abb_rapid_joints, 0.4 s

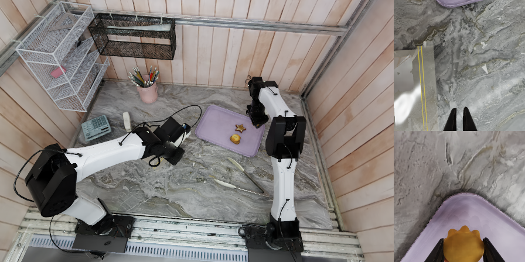R joints 7 142 128 -73 11 79, 491 -278 46, 6 -18 -98, -95 -30 -1, 41. L joints -43 88 59 -37 -3 -8, 267 72 103, 34 -24 -91, -56 -83 1, 7. Camera -113 -22 842, 56 2 -83, 7 -100 2
T_ROB_R: MoveAbsJ [7.1,142.2,127.9,-72.8,11.2,79.1], vmax, fine, tool0;
T_ROB_R: g_MoveTo 40.7;
T_ROB_L: MoveAbsJ [-42.8,87.9,59.4,-37.2,-3.0,-8.0], vmax, fine, tool0;
T_ROB_L: g_MoveTo 7.0;

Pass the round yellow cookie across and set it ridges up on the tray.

T_ROB_R: MoveAbsJ [7.1,141.8,129.2,-75.7,11.6,79.1], vmax, fine, tool0;
T_ROB_R: g_MoveTo 38.6;
T_ROB_L: MoveAbsJ [-42.8,86.5,59.8,-39.8,-4.8,-10.4], vmax, fine, tool0;
T_ROB_L: g_MoveTo 6.3;
